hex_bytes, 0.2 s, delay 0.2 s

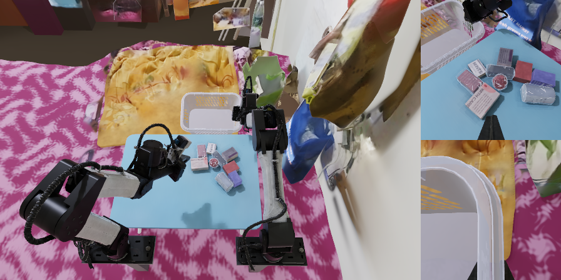R 146 950 788, -12 67 73, 99 15 2, 15. L -77 787 440, 62 53 59, 70 -2 -72, 0. Camera 952, 1 83 55, 100 -1 0

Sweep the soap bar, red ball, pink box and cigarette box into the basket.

7FE801806800800800FFF800800800800800800FFF
